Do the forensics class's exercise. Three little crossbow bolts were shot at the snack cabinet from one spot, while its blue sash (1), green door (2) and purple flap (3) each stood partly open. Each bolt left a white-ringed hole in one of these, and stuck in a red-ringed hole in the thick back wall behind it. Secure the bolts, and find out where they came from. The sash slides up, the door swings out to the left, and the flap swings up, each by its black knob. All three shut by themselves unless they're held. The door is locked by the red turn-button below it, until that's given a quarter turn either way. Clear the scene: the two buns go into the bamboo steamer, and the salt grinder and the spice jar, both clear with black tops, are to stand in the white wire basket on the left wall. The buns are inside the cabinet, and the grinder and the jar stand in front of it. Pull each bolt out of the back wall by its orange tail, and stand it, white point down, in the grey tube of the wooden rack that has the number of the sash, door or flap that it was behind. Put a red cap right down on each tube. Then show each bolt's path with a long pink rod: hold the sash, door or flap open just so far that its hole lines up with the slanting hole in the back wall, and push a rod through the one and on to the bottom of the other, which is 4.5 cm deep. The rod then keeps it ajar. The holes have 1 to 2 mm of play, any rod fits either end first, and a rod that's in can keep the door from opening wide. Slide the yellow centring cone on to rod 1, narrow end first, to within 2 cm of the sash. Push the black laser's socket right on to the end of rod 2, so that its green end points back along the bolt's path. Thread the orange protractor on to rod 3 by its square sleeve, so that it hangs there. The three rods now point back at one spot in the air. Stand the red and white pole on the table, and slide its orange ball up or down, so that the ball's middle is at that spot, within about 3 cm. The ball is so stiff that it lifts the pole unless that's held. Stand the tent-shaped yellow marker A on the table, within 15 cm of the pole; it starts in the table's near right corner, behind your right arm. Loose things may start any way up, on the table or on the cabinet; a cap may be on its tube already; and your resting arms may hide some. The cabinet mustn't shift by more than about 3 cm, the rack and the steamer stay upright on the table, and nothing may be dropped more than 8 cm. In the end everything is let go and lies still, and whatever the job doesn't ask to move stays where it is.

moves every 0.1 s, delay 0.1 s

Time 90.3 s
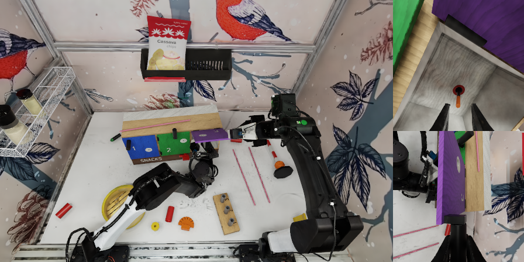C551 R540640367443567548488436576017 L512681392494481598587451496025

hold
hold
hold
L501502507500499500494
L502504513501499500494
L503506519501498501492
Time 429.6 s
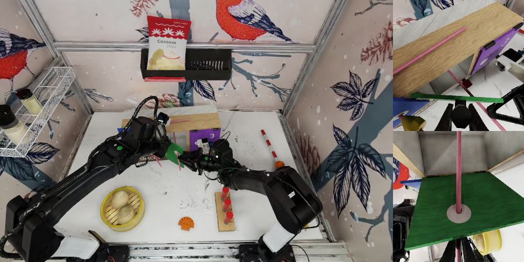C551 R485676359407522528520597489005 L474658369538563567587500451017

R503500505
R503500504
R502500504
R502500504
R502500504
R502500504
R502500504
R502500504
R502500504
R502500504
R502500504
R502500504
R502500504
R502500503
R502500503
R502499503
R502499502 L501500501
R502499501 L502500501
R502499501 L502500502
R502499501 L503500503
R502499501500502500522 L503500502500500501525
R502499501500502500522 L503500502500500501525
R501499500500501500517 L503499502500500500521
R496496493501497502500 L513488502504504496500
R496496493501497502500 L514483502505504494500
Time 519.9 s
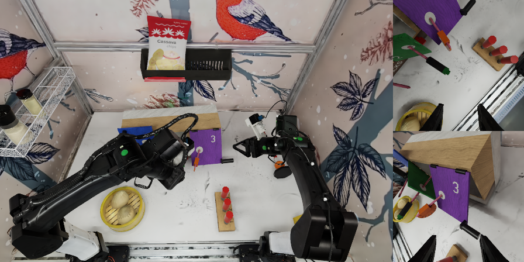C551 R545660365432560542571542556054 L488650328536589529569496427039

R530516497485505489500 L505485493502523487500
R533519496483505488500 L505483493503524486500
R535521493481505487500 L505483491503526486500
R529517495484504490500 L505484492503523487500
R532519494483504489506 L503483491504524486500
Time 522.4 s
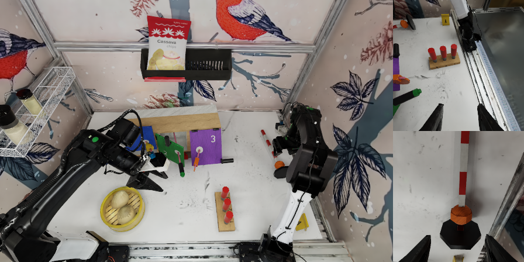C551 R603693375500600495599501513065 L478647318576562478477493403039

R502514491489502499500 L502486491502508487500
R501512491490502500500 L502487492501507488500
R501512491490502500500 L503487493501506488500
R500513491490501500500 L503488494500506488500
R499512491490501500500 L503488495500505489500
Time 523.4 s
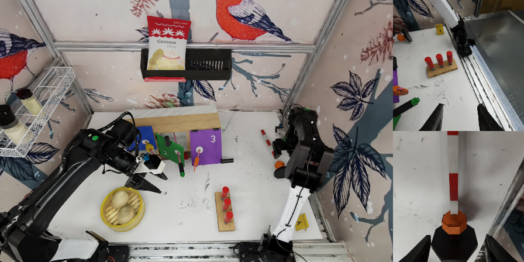C551 R605698376503599488599499511065 L478646317579555473469498405039

R496505490493500502500 L502492497501501495500
R496503492495500501500 L501493498501501497500
R498502495497500501500 L500496499
R499500498 L500498500
hold
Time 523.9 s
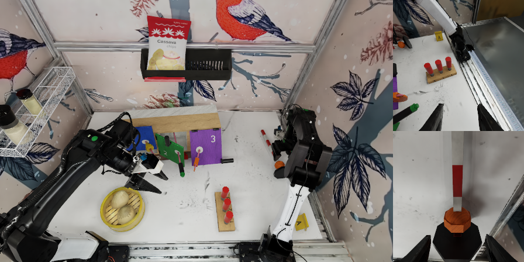C551 R604700373502598482599500511065 L479644315581550471467499406039

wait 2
R500508499497500500500
R500516497494500499500
R500521495492500499500
R500522495492500499500
R501517495493500499500
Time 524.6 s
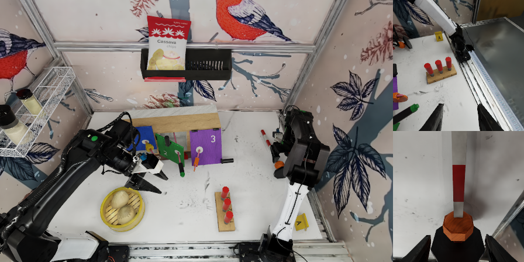C551 R604705372502597476599501511065 L479643316582550471467499406039

R502510496495500499500
R501508496496500499500
R501507497496500499500
R501508497496500499500
R500510497496500499500
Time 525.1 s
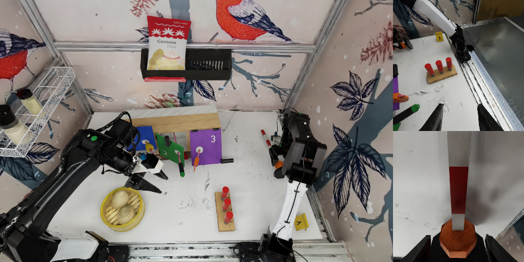C551 R604708371503596471599501511065 L479643316582550471467500406039

R500510497496500499500
R500508497496500499500
R500505497497500500500
R501503498
R501500499499500500460
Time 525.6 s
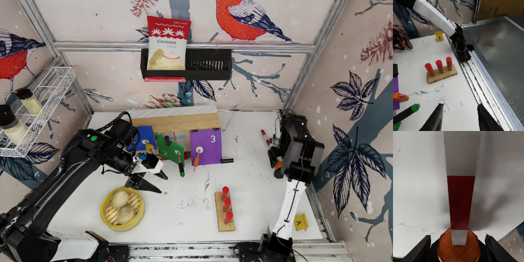C551 R604712370503595468599501511065 L479643316581551472467500406039

R501500499499500500460
R501500498499500500460
R500500498499500500460
R500500498499500500460
R500500498499500500460
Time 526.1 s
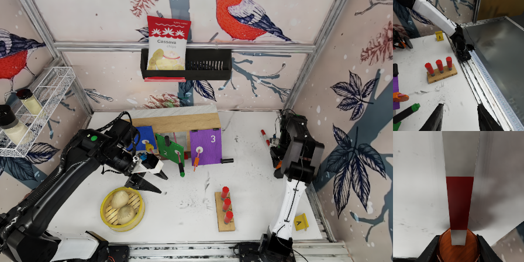C551 R604712370503595468599501511042 L479643316581551472467500406039

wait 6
R500492499502500500490
R500483500505500501490
R498470502511500501490
R497456504516500501490
R493439509523498499490
R492427516529496496490
R487425518531494494490
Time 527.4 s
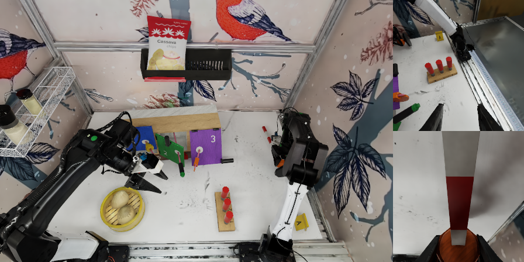C551 R603703369504597475599499512042 L479643316581551472467500406039

R484428518531493493490
R477432517531491492490
R475434515531491491490
R473432511532492490490
R473430509533493490490
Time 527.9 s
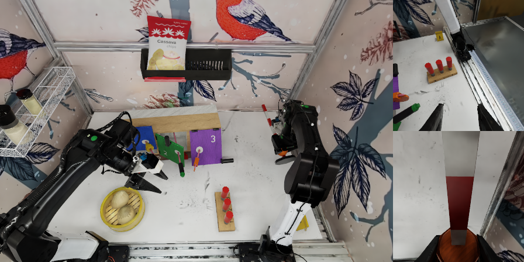C551 R595679371513599504597487518042 L479643316581551472467500406039

R470430504534494490490
R467431500535494490490
R478448504528497493490
R491463510522500496490
R502477517517502498490
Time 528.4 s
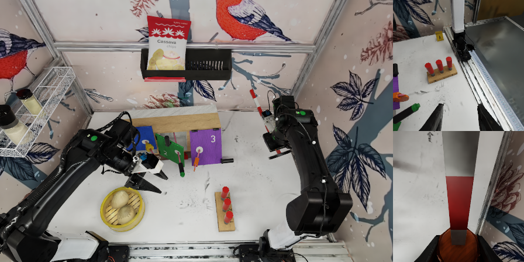C551 R581660366519593531593472525042 L479643316581551472467500406039

R506484518514503498490
R504484518514502499490
R504483518514502499490
R503483517513501499490
R503484514512501499490
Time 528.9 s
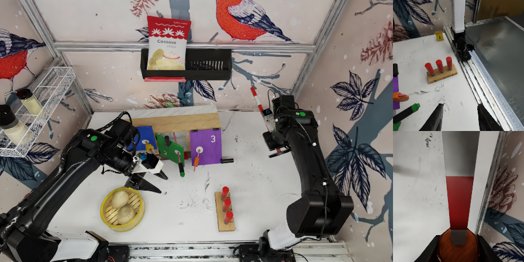C551 R582659367521592534593470522042 L479643316581551472467500406039

R502486511510501499490
R501490508507501500490
R501495506504500500490
R500499504
R500500502
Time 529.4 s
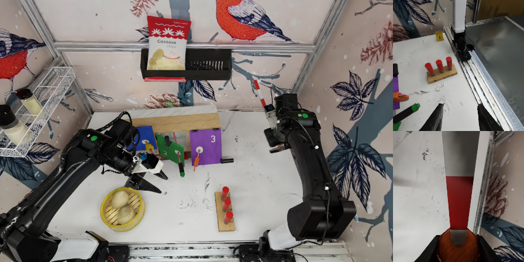C551 R583655370522588542593468518042 L479643316581551472467500406039

hold
hold
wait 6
R488495492504498500490
R477490483508497500490
R469483476512497499490
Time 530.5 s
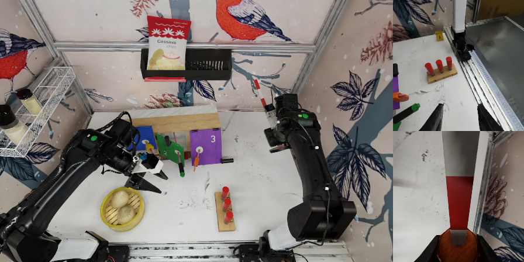C551 R582655369522588543593467519042 L479643316581551472467500406039

R464476474517497499490
R467476477519499500490
R470481479518500500490
R469488481517501502490
R468493483517501504490
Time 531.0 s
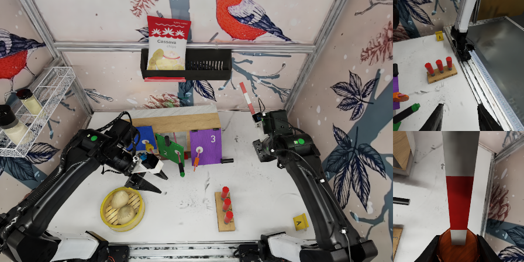C551 R566649357517579559590464522042 L479643316581551472467500406039

R468495482518502505490
R468497484518502507490
R467497486518503508490
R468499487518503509490
R480496495515505508490
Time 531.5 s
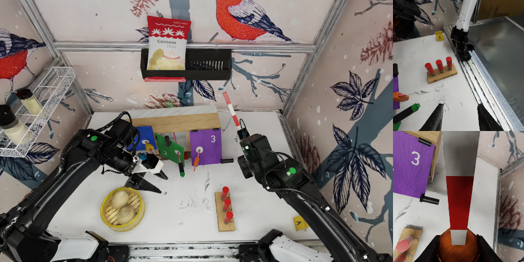C551 R550651346507569572590465525042 L479643316581551472467500406039

R481498496514506509490
R478499497515505510490
R467503492515502511490
R477500496512503509490
R478499498512504510490
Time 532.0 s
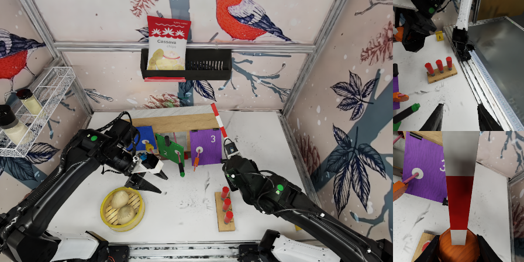C551 R538656340498561579591469527042 L479643316581551472467500406039

R475500497513504512490
R467507492514502512490
R476503496511502510490
R478502497511504511490
R475503496511503512490
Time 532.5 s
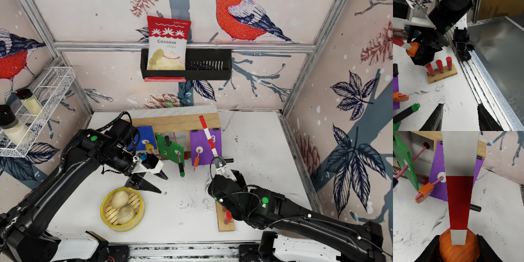C551 R527661336489554583592474529042 L479643316581551472467500406039

R468510491512501512490
R476506494509502510490
R477505494509503511490
R476504493510502513490
R470512487511500513490
